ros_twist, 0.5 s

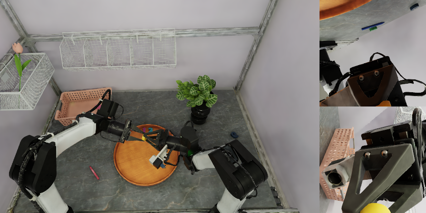R 296 -11 178, 29 96 -3, -7 5 100, 34. L 302 10 173, -14 -90 -42, 87 -31 39, 27. Camera -121 -68 876, 64 0 -76, -2 -100 -2

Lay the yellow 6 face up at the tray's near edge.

right_twist: {linear: {x: 0.000, y: 0.000, z: 0.000}, angular: {x: 0.00, y: 0.00, z: 0.00}}
right_gripper: {position: 0.049}
left_twist: {linear: {x: -0.001, y: -0.002, z: 0.003}, angular: {x: 0.00, y: -0.01, z: 0.00}}
left_gripper: {position: 0.022}
